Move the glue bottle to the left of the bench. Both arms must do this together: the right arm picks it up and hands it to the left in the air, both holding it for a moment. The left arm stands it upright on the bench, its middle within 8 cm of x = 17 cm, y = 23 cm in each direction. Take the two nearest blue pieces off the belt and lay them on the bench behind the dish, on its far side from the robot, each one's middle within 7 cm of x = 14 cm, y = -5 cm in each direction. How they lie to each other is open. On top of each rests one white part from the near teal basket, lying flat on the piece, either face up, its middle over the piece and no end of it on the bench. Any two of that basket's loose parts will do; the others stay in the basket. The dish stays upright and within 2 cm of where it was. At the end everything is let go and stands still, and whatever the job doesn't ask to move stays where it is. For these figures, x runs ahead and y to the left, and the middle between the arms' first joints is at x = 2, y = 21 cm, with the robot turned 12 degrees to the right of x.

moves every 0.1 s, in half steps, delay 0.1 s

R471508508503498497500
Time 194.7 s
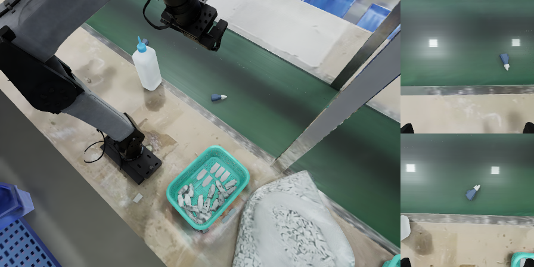C563 R502588360528591532577499436095 L399585450531588535575499434094

R444516518509496493500
R400526529518492487500
R375520537526494482500
R369520543532496478500
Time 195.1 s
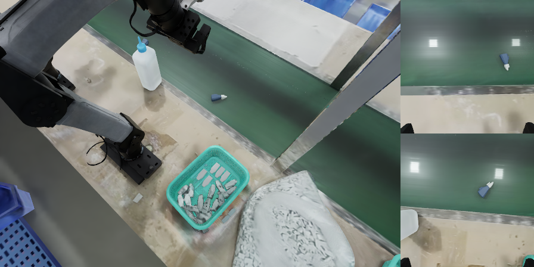C563 R486594364526589538583500444095 L399585450531588535575499434094

R376522548534502478500
R386528549535510481500
R391530551537516482500
R415538550539522482500
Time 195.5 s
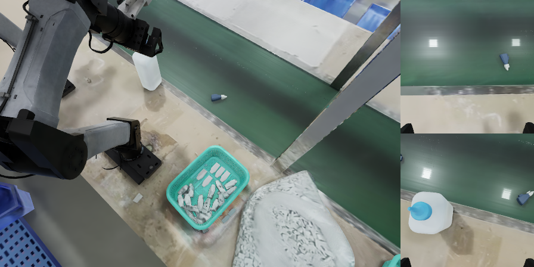C563 R458602371527581553591498458094 L399585450531588535575499434094

R439542548542526484500
R481544540539530487500
R502538535536526490500
R513512528530522494500
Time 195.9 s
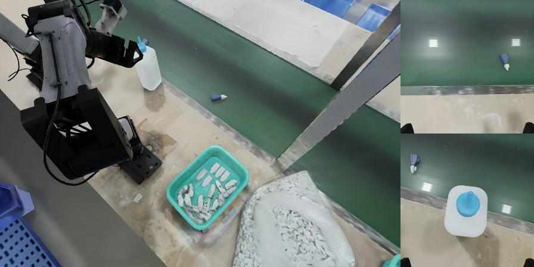C563 R449614375535573559589495454094 L399585450531588535575499434094

R513490522525516496500
R509476516520510499500
R507482509513506499500
R507488503510504497500
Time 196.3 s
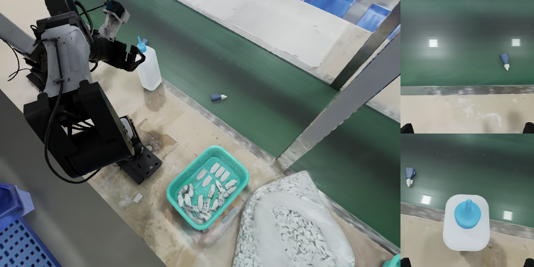C563 R449614378538568562586498449094 L399585450531588535575499434094

R508490501508504496500
R506492500505504498500
R504496500
hold
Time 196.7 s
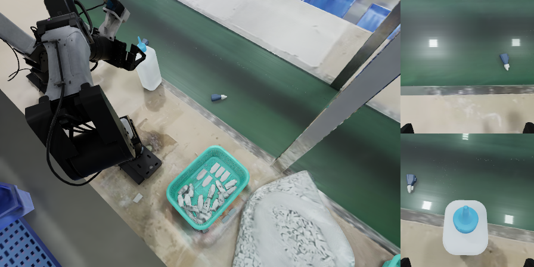C563 R450613378540566564585499448094 L399585450531588535575499434094

hold
hold
hold
R503520510503498499500
R507540522506498496500
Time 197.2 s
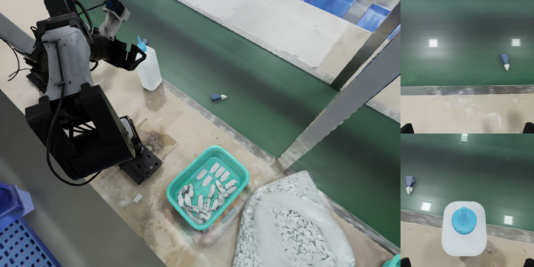C563 R451613378540565564585500447094 L399585450531588535575499434094

R511554528507498494500
R510550536508498495500
R509540540512498496500
R507536539512496496500
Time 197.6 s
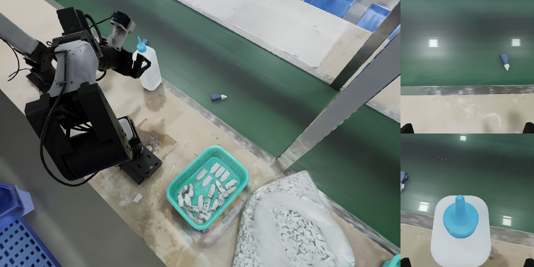C563 R452623380542564565585497447094 L399585450531588535575499434094

R506534536511496498500
R506532534511496498500
R500518528509496499500
R496504522508496501500
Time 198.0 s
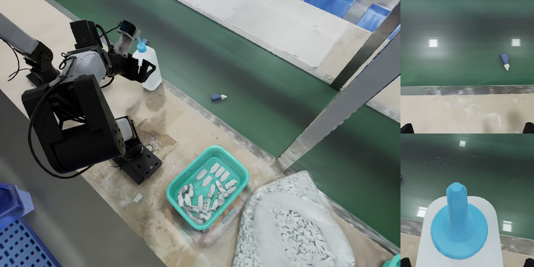C563 R455631383544560567585497447094 L399585450531588535575499434094

R494494517506496502500
R496496511
R497500507
R498502506
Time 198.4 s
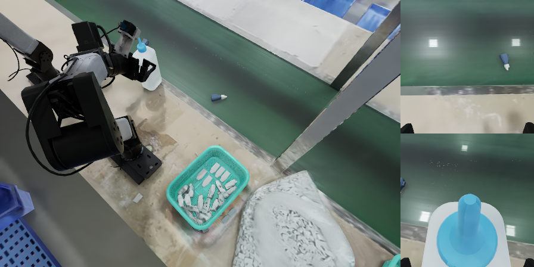C563 R454630385543558569585499447094 L399585450531588535575499434094

R498502506
R499502504
hold
hold
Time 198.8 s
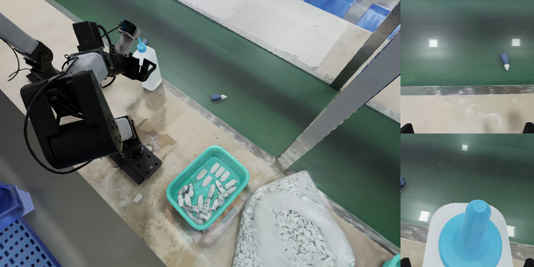C563 R454630385543559569585498448094 L399585450531588535575499434094

hold
hold
hold
hold
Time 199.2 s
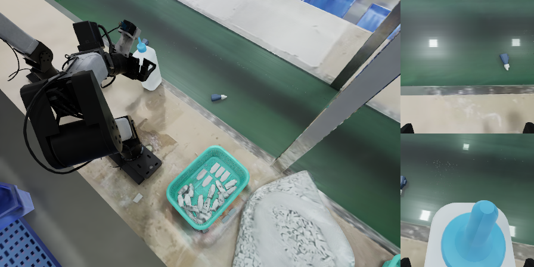C563 R454630386542559569586499449094 L399585450531588535575499434094

R500498500500500500460
R500498500500500500460
R500498500500500500468
R500498500500500500487
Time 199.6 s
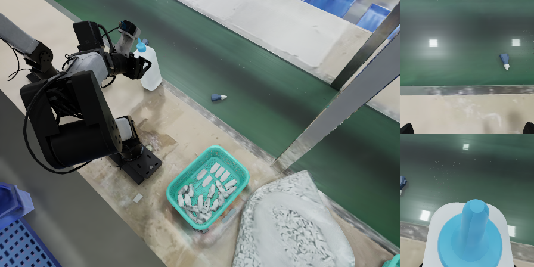C563 R454630386542559569586499449058 L399585450531588535575499434094

R500498500500500500488
R500498500502500501488
R500474500 L510512485507514494500
R500450500 L520524469511530489500
R494414504502480501490 L535538447519554477500
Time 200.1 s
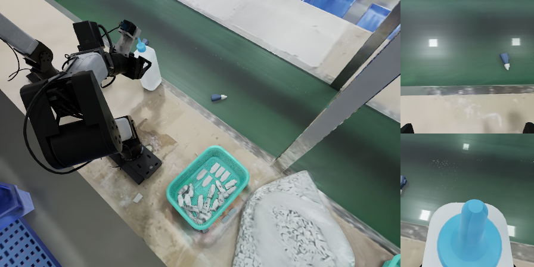C563 R454630385542561568586498449057 L399589448532589533573499432094

R490384509506462500490 L552536434528572466500
R484400513508438501490 L566536426531586456500
R473438516507418498490 L577532426531592450500
R462476516501404496490 L580530427527596444500
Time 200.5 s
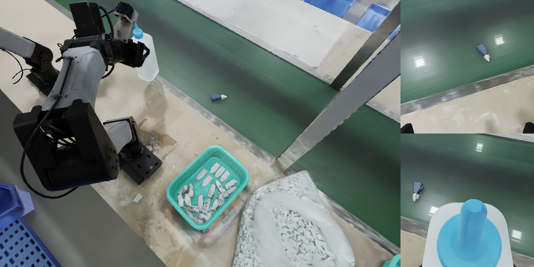C563 R455616386527560575594501466057 L404600435555580524545496411094

R446490520501392496490 L579530425524596443500
R435490521507384498490 L579528420519596439500
R428482522513380500490 L574524415514596435500
R426470521516378502490 L570524411507596434500
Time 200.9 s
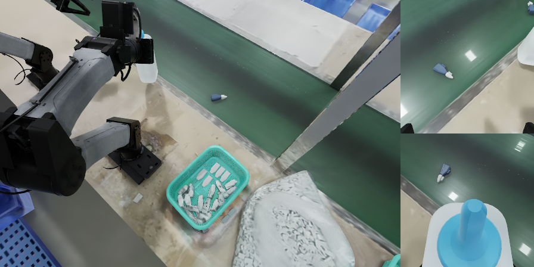C563 R454621386493567574600503507057 L413611423577564497503492400094

R426452521525378503490 L567524407504596433500
R433446520528386504490 L567526407496590437500
R438450511528396506490 L563524406491584439500
R444460501523412507490 L565514411492564446500
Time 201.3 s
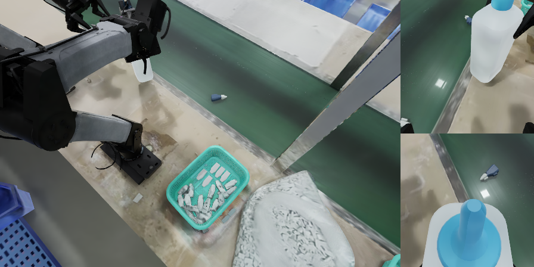C563 R450620390457566562584505554057 L422622410578545457457489410094

R449466494520428510490 L570506415494548453500
R457470488515450510490 L570498428497528463500
R464472489513468511490 L573492446495514473500
R470472489510480512490 L569488464494504481500
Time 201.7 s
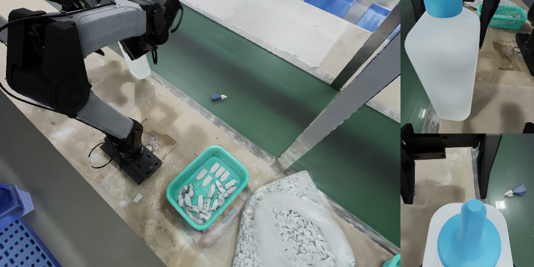C563 R447619391443564552568502573057 L430627397573534440438495421094

R475472493510488514490 L566482471497498484500
R477470498510490514490 L548480490498496489500
R479470499508492514490 L530484500498494493500
R483474500508494514490 L516488508498494495500
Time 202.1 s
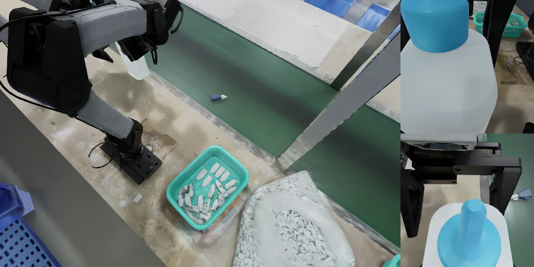C563 R445618390440563550565501576057 L439627392574529439437498423094

R485480501507496511490 L507494505
R489488500504498508490 L504496501
R494492500 L503496499
R496496499
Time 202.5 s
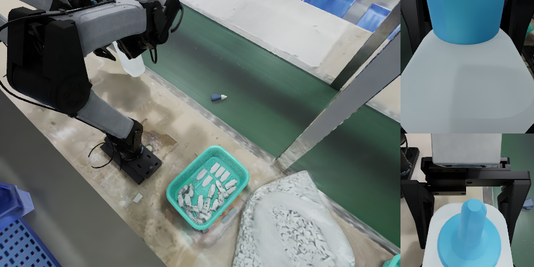C563 R443616390437559550563502578057 L440626393575528440438499421094

hold
hold
hold
hold
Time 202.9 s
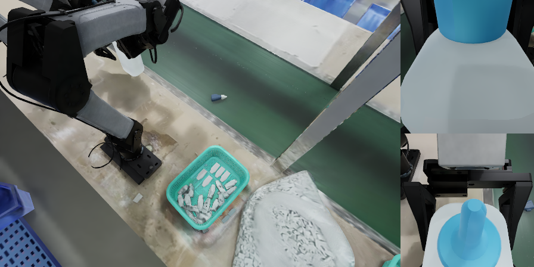C563 R443615390436558551563502578057 L440626393576527441439499421094

hold
hold
hold
R503504499 L498500499500502500460
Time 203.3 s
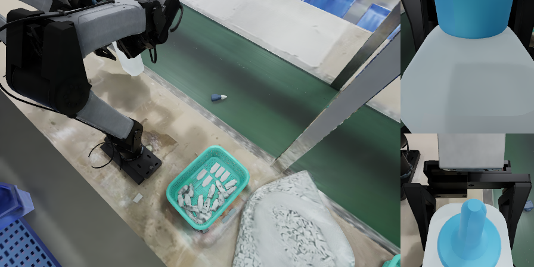C563 R443615390436558551563502577057 L440626393576527441439499421094

L498500499500502500460
L498500499500502500469
L499500497500502500487
L499500497500502500488
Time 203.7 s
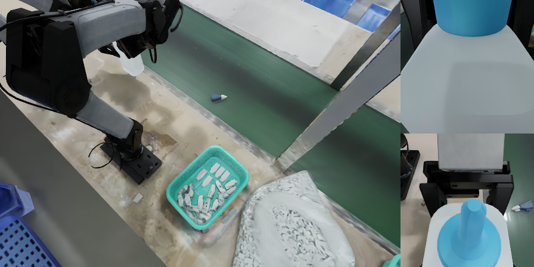C563 R443615390436558551563502577057 L440626393576527440439498421057

L499500497500502500488
hold
hold
hold
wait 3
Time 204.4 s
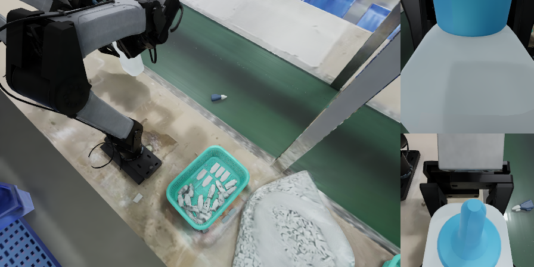C563 R443615390436558551564502577057 L440626392575527440438498421057

hold
R500502500500498500528
R500502500500498500528
R500502500498500499519 L502496501
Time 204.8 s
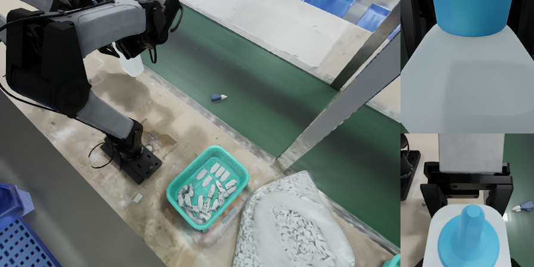C563 R443615390436557551563501578083 L439627392574529439438496422057

R502504501 L505488504
R502504501 L505486504502498494490
R502504501 L505486504502498494490
R526498482 L493492502502500494490
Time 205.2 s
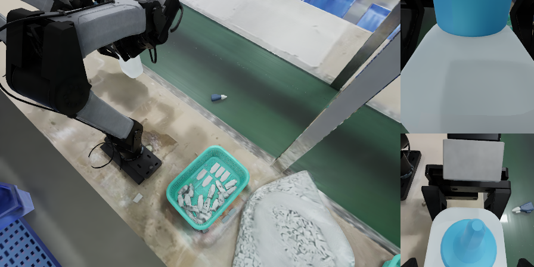C563 R443615390436557551562501578084 L439627392574529439438496422057

R550492463 L483500500
R588498447492522493500 L465510498
R603508436485536490500 L451520494
R595530446476554485500 L446524491
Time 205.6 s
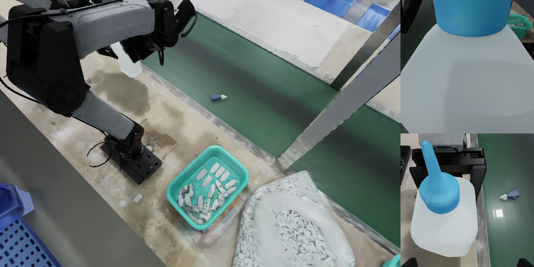C563 R456613385444560558572500569084 L436629393576529441439499421057

R586544459469568480500 L447526487
R578558474460578481500 L454528485496506499490
R591562485457590484500 L459528485494506498490
R605564492454598487500 L465528485494506498490
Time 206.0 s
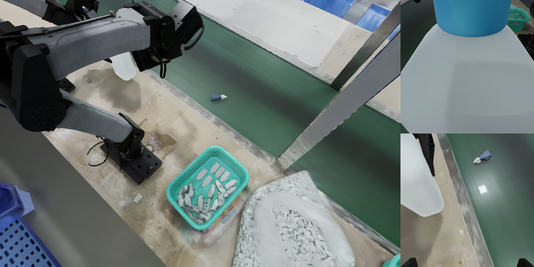C563 R466618379467571562589501546084 L430633393576529442440499420057

R608564491454602491500 L471528485494506498490
R610562490453604493500 L479526488494506500490
R611562488455606496500 L483524487492504499490
R612562486454606502500 L487520489493504497490
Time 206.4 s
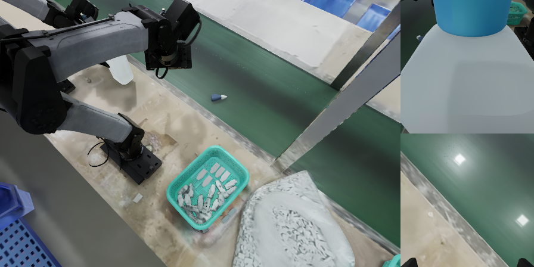C563 R480628377497587549600505497084 L427638392576530442439499421057

R614550487457606501500 L489516489493504497490
R615540489463604503500 L492512493494504498490
R608542485464604506500 L494510493495504496490
R602546478463604514500 L492506493494504498490
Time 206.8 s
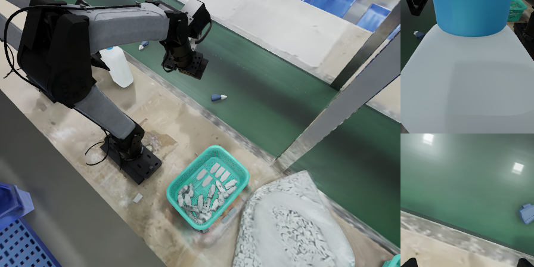C563 R494636377509596527587505451084 L427640392575530441439500421057

R598548472463604518500 L492504493493502497490
R587544473468596522500 L492500493493502497490
R573542470472590524500 L493500491492502499490
R554534471477574521500 L493500491491502501490
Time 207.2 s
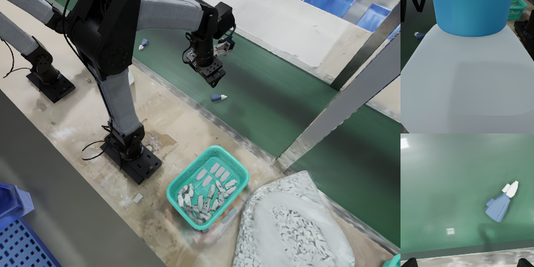C563 R509643376505599509554505416084 L427641392576529442438502421057

R540530474480560518500 L493500491490502503490
R517520477485538512500 L493500491490502503490
R505514481487522506500 L494500493491502501490
R499510485490512503500 L493500495493502502490
